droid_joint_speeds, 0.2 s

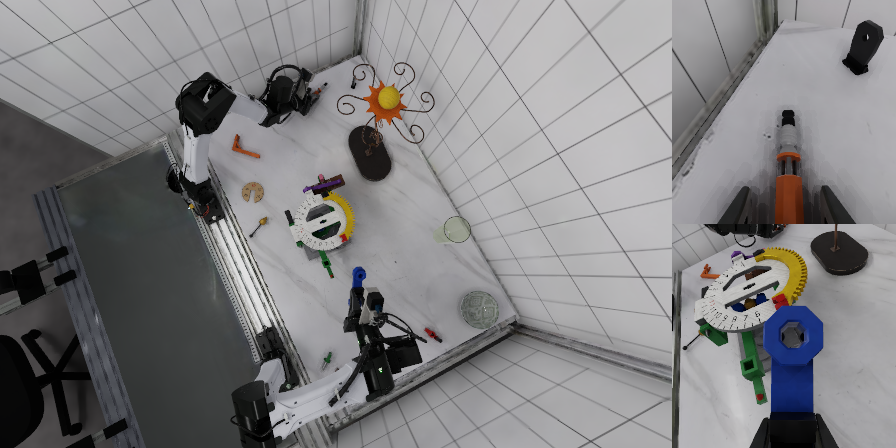R joints -11 92 77 -68 -59 -66, 322 -219 207, 21 84 -51, 89 -37 -26, 25. L joints 20 126 61 36 1 0, 517 490 16, 83 28 -48, 32 -95 1, 42. Camera 297 -149 976, 8 16 -98, 89 -45 0

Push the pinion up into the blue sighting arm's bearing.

[0.00, 0.00, 0.00, 0.00, 0.00, 0.00, 1.00, 0.00, 0.01, 0.01, 0.00, 0.00, 0.00, 0.57]
